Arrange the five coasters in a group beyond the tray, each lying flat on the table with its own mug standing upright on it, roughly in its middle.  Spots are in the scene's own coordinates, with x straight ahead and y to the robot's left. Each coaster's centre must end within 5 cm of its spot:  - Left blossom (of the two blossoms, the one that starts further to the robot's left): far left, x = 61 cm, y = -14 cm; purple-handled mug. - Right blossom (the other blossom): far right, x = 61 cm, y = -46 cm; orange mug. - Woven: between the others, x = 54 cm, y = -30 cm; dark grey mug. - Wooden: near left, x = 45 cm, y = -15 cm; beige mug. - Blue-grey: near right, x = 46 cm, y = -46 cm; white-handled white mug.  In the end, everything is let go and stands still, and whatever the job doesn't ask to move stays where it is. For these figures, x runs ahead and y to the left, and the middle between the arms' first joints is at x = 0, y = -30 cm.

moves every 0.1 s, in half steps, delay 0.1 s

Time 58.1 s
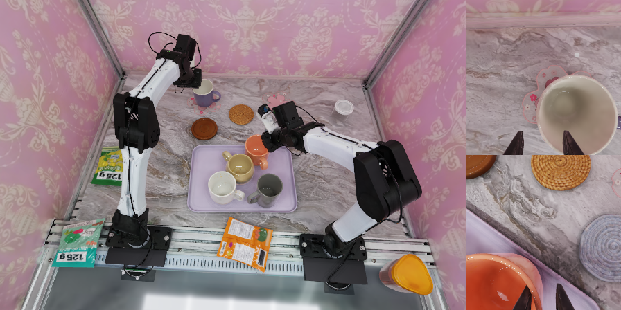C560 R532687378468581550583498556019 L462677438502586551600502492035

R495512504497500499489 L506454504510500499500
R499510503499500498492 L504470505508500499500
R499510503499502498495 L501488504
R499508503499502498495 L496502501
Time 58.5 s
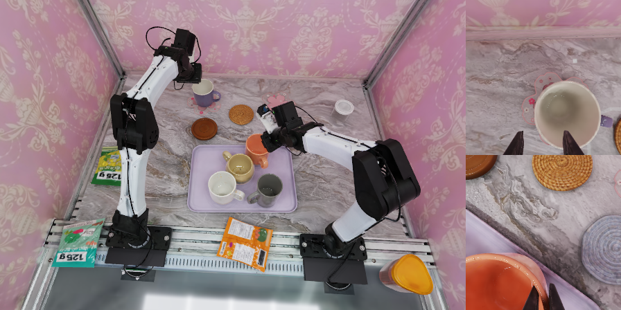C560 R532687379468581550583499556010 L463671439504583556600501491035

R501492502 L496506501
R500476500 L497506503
R500464500 L496508501
R500454500 L496506501
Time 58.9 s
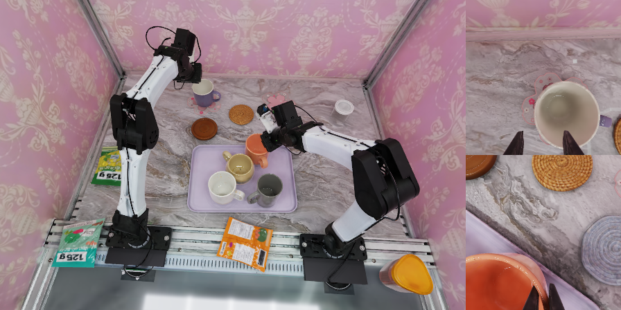C560 R532687379469582549583499555010 L463671439504583556600502491035

R498448501 L497506503
R495442504 L498508501
R492436507506498506491 L498508501
R489436510509498508491 L498508501
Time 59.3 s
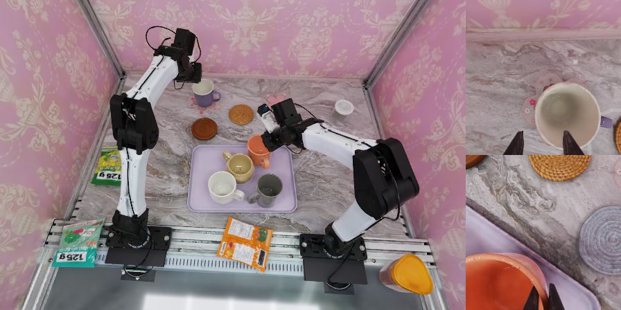C560 R534687377472585545584498555010 L463671439503583556600502492035

R488430515511498509491 L499508498
R486426515514498510491 L499508498
R485422518516498509491 L499506498
R485424518517498511491
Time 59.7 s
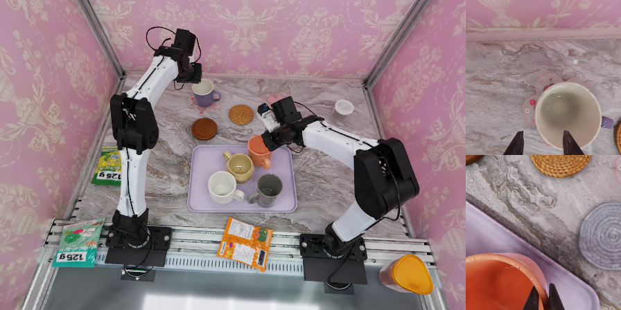C560 R534686376473586543584499555010 L463671439503583556600502492035

R487426517517498511491
R486430515517498511491
R486430515517498511491
R485428518517498511491
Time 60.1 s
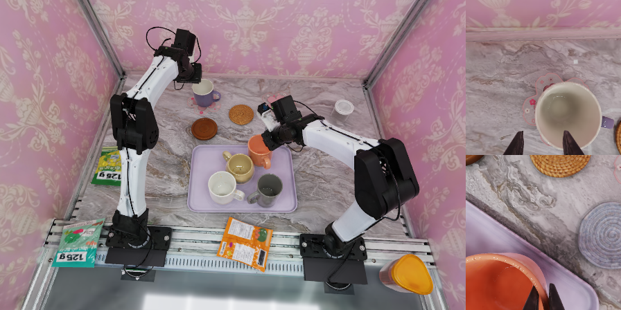C560 R534686376473587543584499555010 L463671439503583556600502492035

R485428518519498512491
R485432518518498511491
R489448512514498510491
R491472510508498506491
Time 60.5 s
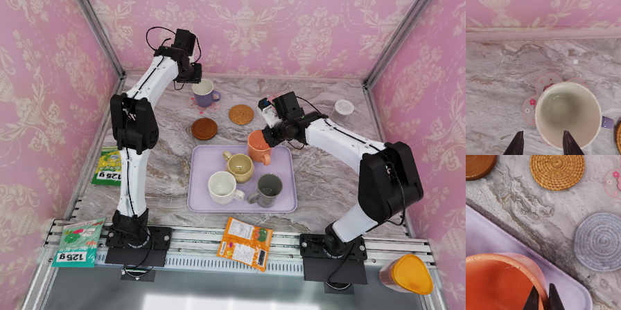C560 R533677378471582549584498555010 L463671439503583556600502492035

R492496503
R496508499
R496508499
R496508499
R497508499
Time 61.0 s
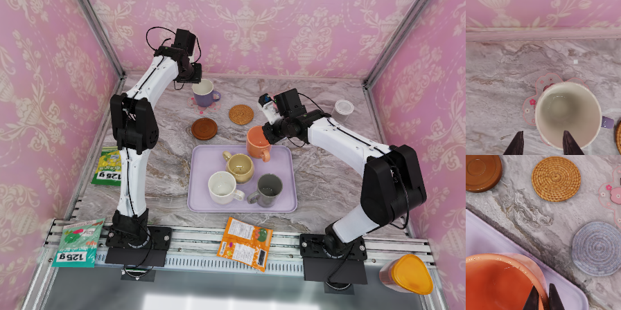C560 R532676379469581549583498555010 L463671439503583556600502492035

R497508499
R500508500
R500508500
R501508497
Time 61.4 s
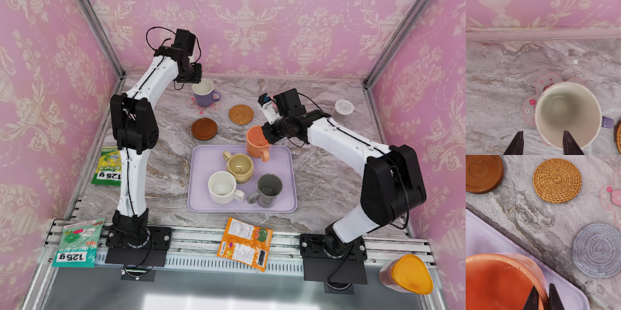C560 R532676379469581550583498555010 L463671439503583556600502492035

R501510497
R509508514497504499491 L507502485497506499500
R519508530497510499491 L516502467495510498500
R531506553498516501491 L529502442492518494500
R539494577501522502491 L544486426493526492500
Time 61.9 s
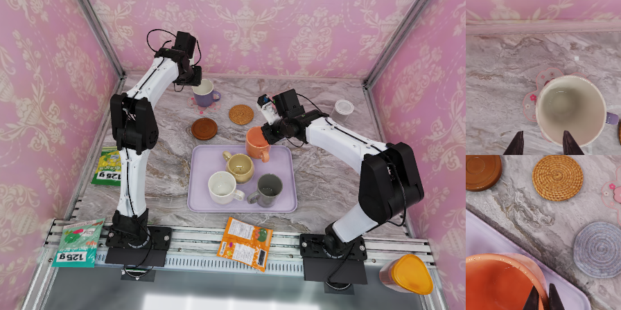C560 R532678380470582548584498555010 L463675436503585552600503491035

R545482588505526502491 L554466424499530490500
R546480592505528502491 L559458427502532489500
R547484587503530501491 L559466425501532489500
R550488589502530499491 L556478422498532488500
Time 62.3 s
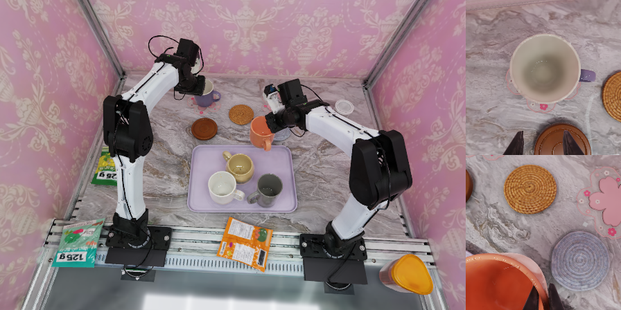C560 R537678392474582552589499546010 L469674423510588547598500479035

R544492567499526498491 L544484438499526490500
R549494562499526496491 L544484436497526491500
R551496561497528497491 L547482433497526491500
R554496572497532497491 L550484419495530491500
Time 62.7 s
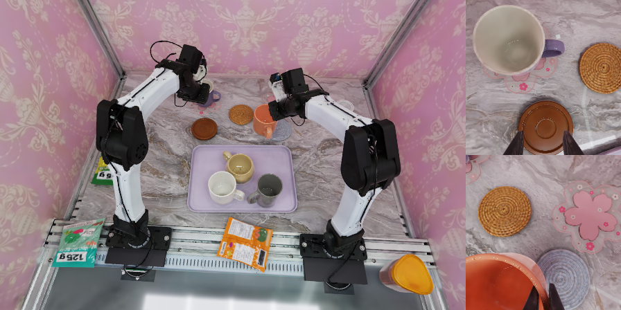C560 R542678404479581555593500537010 L474673413518589541595496468035

R551496561499528496491 L544482432495526491500
R554498558499528496491 L542484431493526492500
R554498558497528497491 L542488424492528494500
R555498568497530497491 L544496407488530496500
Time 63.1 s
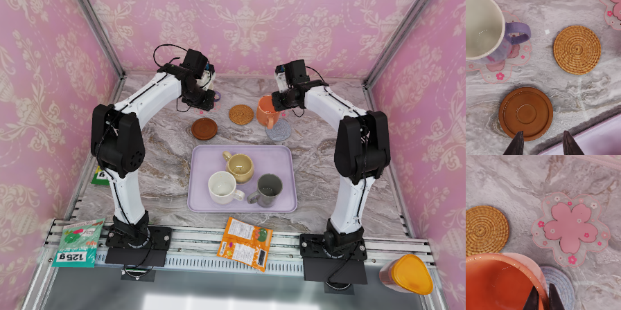C560 R547678414485581557596500527010 L481672403524590537590493458035

R551498556499526496491 L537494417490528495500
R553500549497526497491 L537492417490528495500
R553502549497528497491 L537492417490528495500
R554502560497530497491 L540494406486530496500
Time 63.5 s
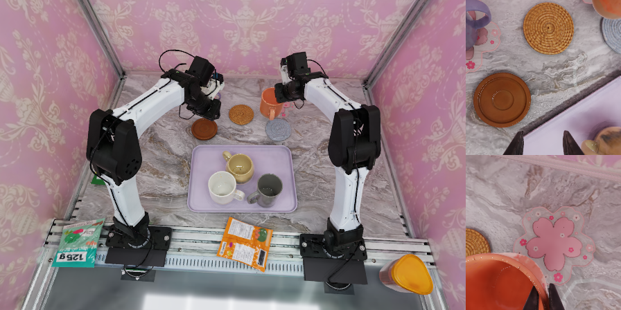C560 R551679424490581558598500518010 L487672392529591529584490447035

R550502548497526497491 L535494418488526496500
R552506541496524495491 L535494416488526496500
R551510537496524495491 L531496413486526496500
R551514544496524495491 L536496403484530497500
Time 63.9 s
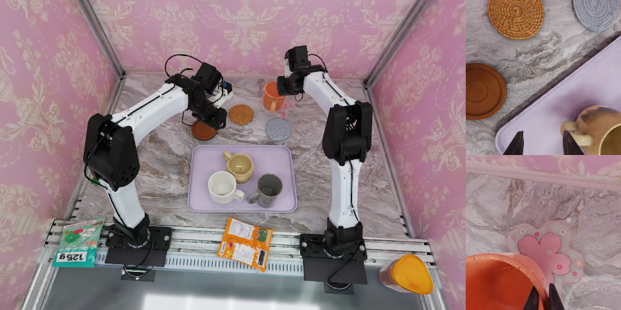C560 R555680433495581559600500509009 L492671382532592521578487438035

R546512535497522497491 L533496417486526496500
R543516521497518497491 L530496416487526498505
R537518510496516495491 L529498412487526498505
R534518512496514495491 L533498400485530499500
